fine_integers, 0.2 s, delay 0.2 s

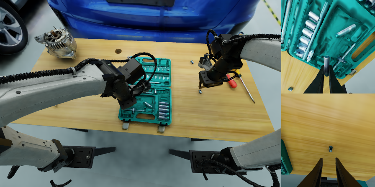R 326 -296 62, -2 -1 -100, 16 -99 1, 32. L 241 66 57, 9 -10 -99, -89 -46 -3, 11. Camera 56 -3 548, 42 3 -91, 3 -100 -1
32604,-29603,6153,31211,2507,-309,3163,24086,6587,5722,26404,-16084,1965,1146

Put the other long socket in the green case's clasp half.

32554,-29960,6168,31242,2063,162,3221,23845,5773,6678,25758,-16060,2378,0
